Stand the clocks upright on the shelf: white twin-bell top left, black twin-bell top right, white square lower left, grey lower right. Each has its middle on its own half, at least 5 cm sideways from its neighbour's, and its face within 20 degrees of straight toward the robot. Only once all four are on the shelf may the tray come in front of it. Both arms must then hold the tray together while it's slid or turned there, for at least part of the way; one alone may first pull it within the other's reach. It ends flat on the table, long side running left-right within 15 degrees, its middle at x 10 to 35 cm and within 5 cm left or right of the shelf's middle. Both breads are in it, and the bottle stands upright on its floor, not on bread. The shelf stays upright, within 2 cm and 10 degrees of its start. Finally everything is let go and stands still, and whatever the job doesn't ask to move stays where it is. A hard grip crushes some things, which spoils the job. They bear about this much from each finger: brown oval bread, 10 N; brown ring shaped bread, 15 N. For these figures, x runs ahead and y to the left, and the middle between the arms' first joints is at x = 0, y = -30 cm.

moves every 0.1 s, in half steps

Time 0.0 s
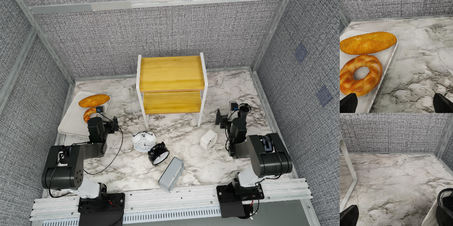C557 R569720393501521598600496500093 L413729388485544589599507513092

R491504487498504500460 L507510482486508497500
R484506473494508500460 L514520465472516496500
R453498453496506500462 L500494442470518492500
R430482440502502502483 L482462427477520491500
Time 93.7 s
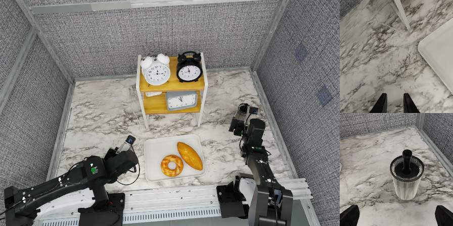C557 R584718378510545589599507485091 L448709334501568574585538464021

R537526522503510484500
R521528515499506490500
R514514507502504492500
R510494505508502493500
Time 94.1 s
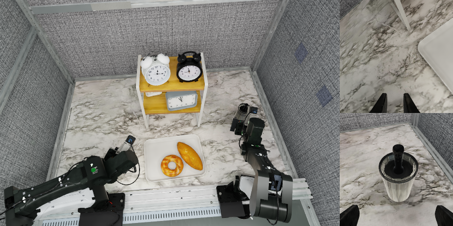C557 R588722380515547587598502482091 L448709334501568574585538464021

R508492502508502495500
R506498500504502496500
R506502498
R506502498
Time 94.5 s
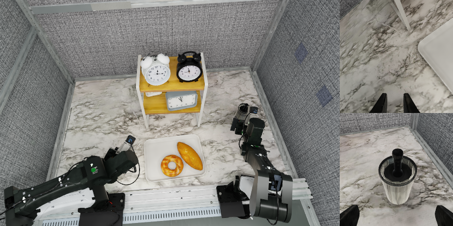C557 R588721380516545588598501481091 L448709334501568574585538464021

R504500500
hold
hold
hold
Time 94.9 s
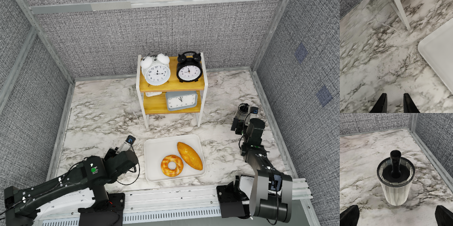C557 R589721380517544588598500481091 L448709334501568574585538464021

hold
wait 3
R503492518508500498500
R506482536516500497500
R507496553516500497500
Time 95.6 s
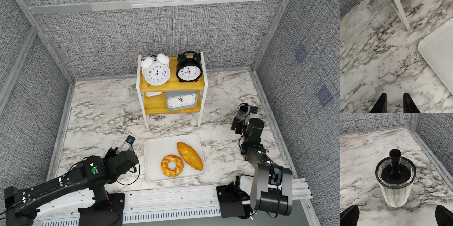C557 R589723383517544588598500481091 L448709334501568574585538464021

R508504561514500497500
R510512565510500499500
R512510571510500499500
R510498569512500499500
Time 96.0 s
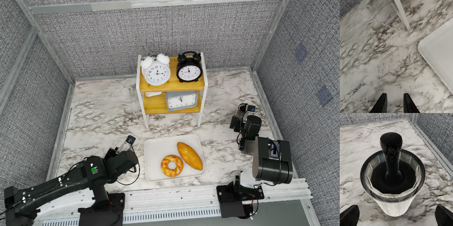C557 R591732389518547586598500480091 L448709334501568574585538464021

R508496563512500499500
R507494549510500499500
R503496542508498498500
R502492530506498498500
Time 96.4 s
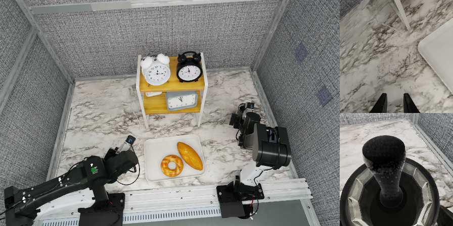C557 R592735395518546587598500480091 L448709334501568574585538464021

R501488522506498498500
R499484516506498500500
R499484514506500500500
R497486514
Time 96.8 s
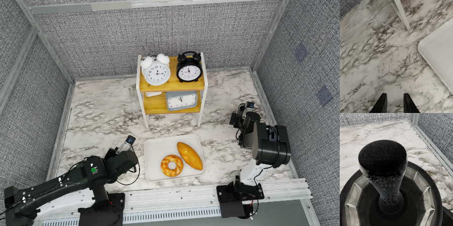C557 R592735396518546587598500480091 L448709334501568574585538464021

R497486514
R497488512
R498494506
hold
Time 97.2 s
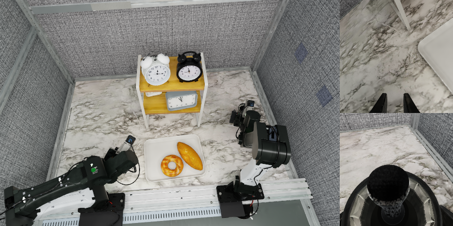C557 R592733398518544588598500480091 L448709334501568574585538464021

hold
hold
R498502500500500500460
R500502500500500500460
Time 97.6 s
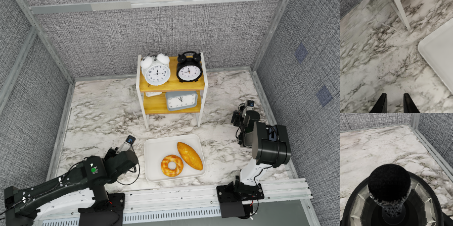C557 R592733398518544588598500480068 L448709334501568574585538464021

R500500500500500500462
R500500498500500500475
R500500498500500500475
R500500498500500500475
R499498490490500501490
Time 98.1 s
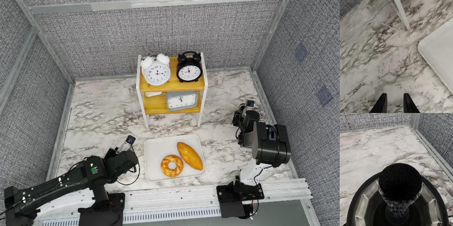C557 R592733398518544588598500480061 L448709334501568574585538464021

R497494480482500503490
R491466479486498503490
R485438485494496502490
R457430481502486500490
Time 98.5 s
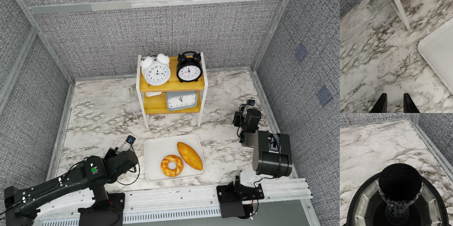C557 R591729395517549586598500481061 L448709334501568574585538464021

R431432474504480500490
R399458452500470500490
R382482433496464500490
R377504416492460500490
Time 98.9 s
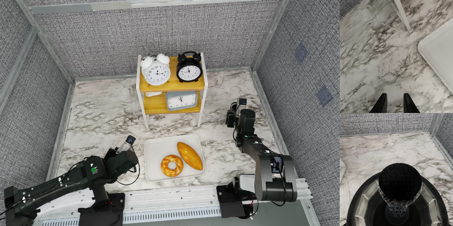C557 R577720390505545589600500494061 L448709334501568574585538464021

R381512411490458499490
R387502415494458500490
R391492421498456500490
R388478431504456502490
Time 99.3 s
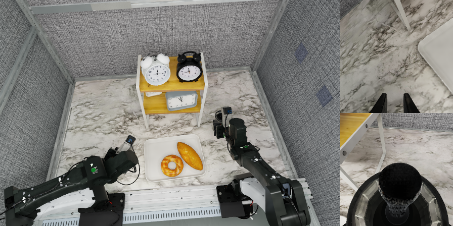C557 R554718376480546587597500522061 L448709334501568574585538464021

R388472437506456502490
R379466449506454502490
R378462458508454502490
R371456474508456504490
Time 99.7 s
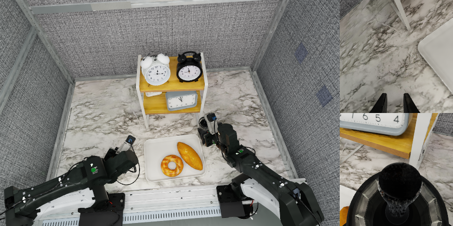C557 R536717368459545579589500546061 L448709334501568574585538464021

R364442488510458507490
R356438495513460509490
R354434497515462513490
R350440491517462517490
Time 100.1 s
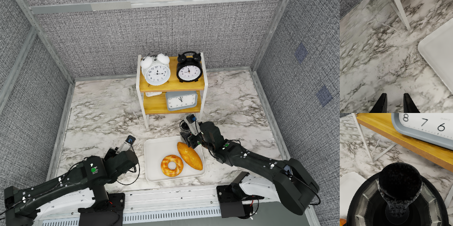C557 R511716363441549564574500568061 L448709334501568574585538464021

R349446485519462517490
R352462471517462519490
R352472461517462519490
R370484460515468519490
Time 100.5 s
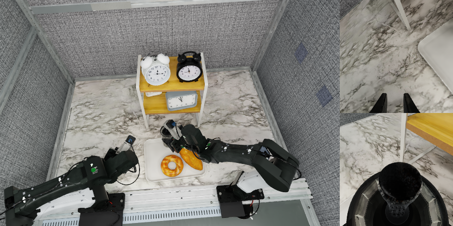C557 R490720356429548551559500581061 L448709334501568574585538464021

R384492463513472519490
R419510475509480515490
R447524483507486510490
R466504494507492510490
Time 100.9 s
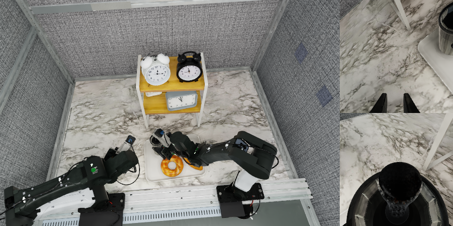C557 R480729351425550544551500586061 L448709334501568574585538464021

R476482499507494512490
R482466501509496513490
R486466501507496512490
R486470501507496510490
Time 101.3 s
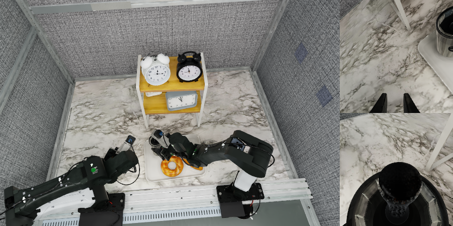C557 R479729351424549544550500586061 L448709334501568574585538464021

R488470501507496510490
R488474501507496510490
R492478500506496506490
R494484498504498504490
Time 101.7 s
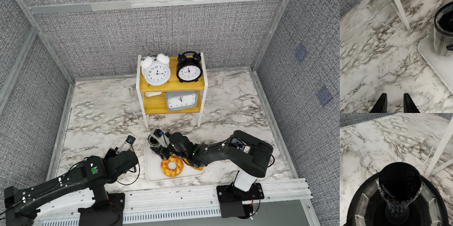C557 R477727351422545544549500587061 L448709334501568574585538464021

R498492498
R498492498
R500494500
R500494500
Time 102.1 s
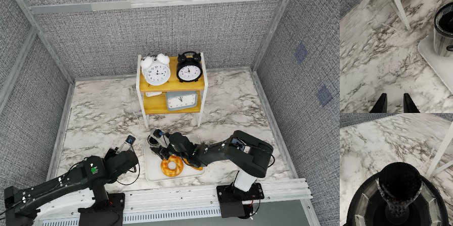C557 R477727351422544544549499587061 L448709334501568574585538464021

R500494500
hold
hold
hold
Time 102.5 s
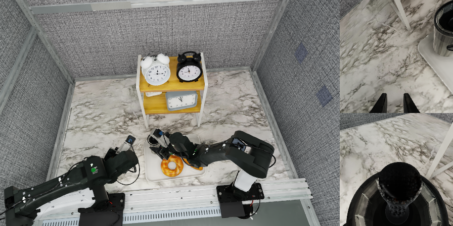C557 R477726351422543544549499587061 L448709334501568574585538464021

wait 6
R498512502500500502490
R494522504502500506490
R498540502500500502490
R504562498496500496490
R510556497496500494490
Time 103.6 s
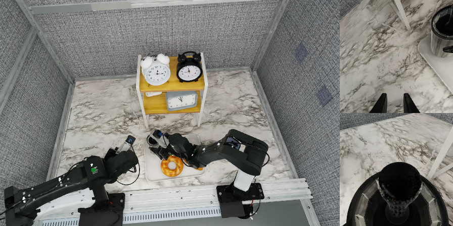C557 R476729352421543544549499587061 L448709334501568574585538464021

R510540497
R506522498
R506518498
R508522498
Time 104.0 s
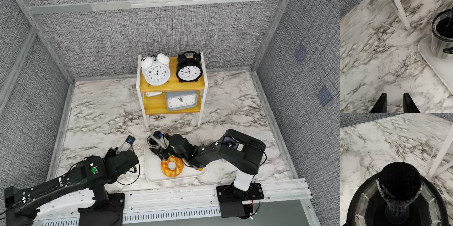C557 R476730352421542544549499587061 L448709334501568574585538464021

R508524498
R508524498
R506516498
R504506500
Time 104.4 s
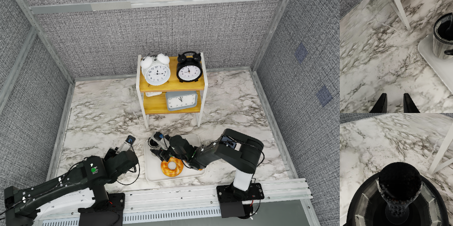C557 R477732351422543544549499587061 L448709334501568574585538464021

hold
hold
R500502498498500500524
R500502498498500500524
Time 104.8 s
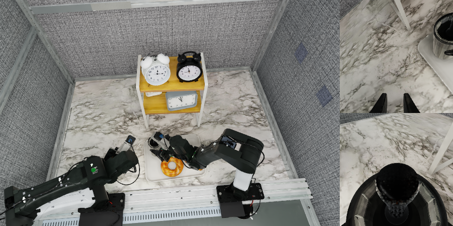C557 R477732351421543544549499587073 L448709334501568574585538464021

R500504498498500500521
R504510498
R504512498
R504512498496500494500
R504512496496500494500
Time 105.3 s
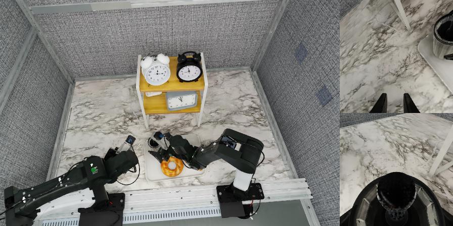C557 R476731351421542544549500587084 L448709334501568574585538464021

R504512498
R504510498
R506514498496500494500
R508520495495500492500
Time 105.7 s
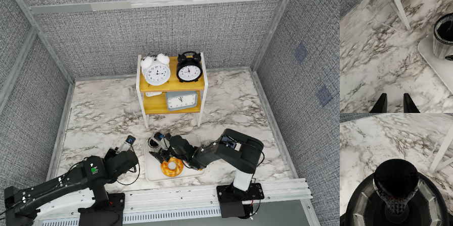C557 R477733351422545544549500587084 L448709334501568574585538464021

R529512484495500488500
R546500475493500486500
R568468464495500490500
R575434460
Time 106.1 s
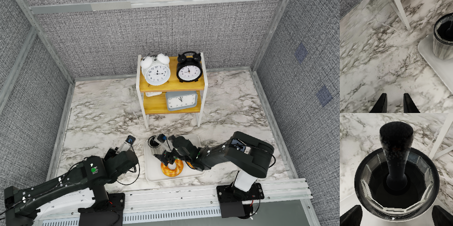C557 R484732347424550542549500587084 L448709334501568574585538464021

R573432460
R566446464496500494500
R552452471497500490500
R539444478496500492500
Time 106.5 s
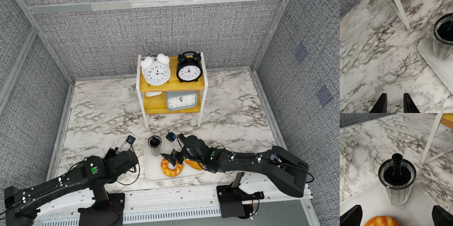C557 R492718342423547543549500587084 L448709334501568574585538464021

R527426486500500500500
R514402497505500508500
R506426498505500508500
R502460498
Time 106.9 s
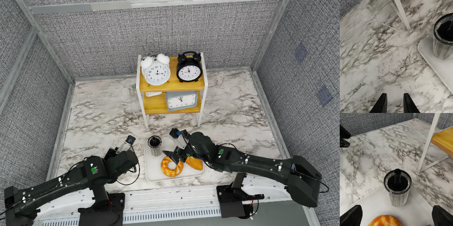C557 R494706341421543544548500588084 L448709334501568574585538464021

R502488498
R502492500
R500488502
R498484502
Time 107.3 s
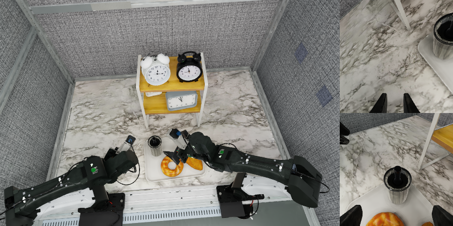C557 R495707341422545543548500588084 L448709334501568574585538464021

R496482502
R498482502
R498484504
R500490502
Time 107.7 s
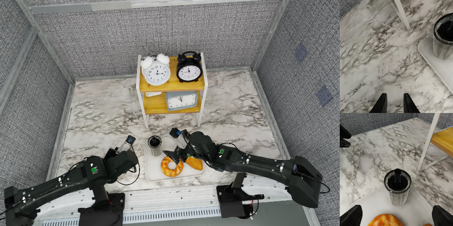C557 R495706341421544543548500588084 L448709334501568574585538464021

R500494502
hold
hold
hold
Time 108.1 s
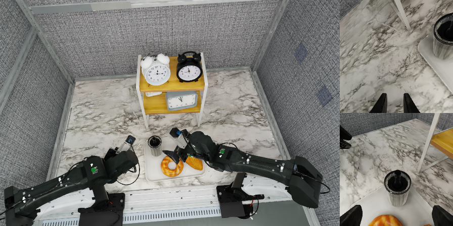C557 R494705341421544543548500588084 L448709334501568574585538464021

hold
hold
hold
hold
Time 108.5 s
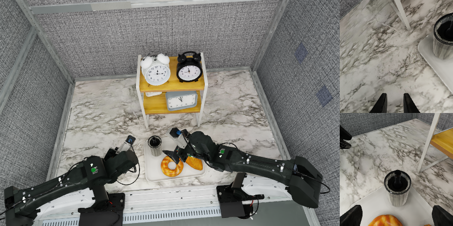C557 R494705341421544543548500588084 L448709334501568574585538464021

hold
hold
hold
hold
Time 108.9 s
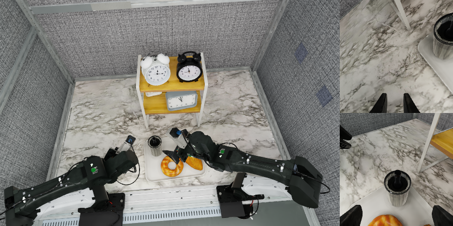C557 R494705341421544543548500588084 L448709334501568574585538464021

hold
hold
hold
hold
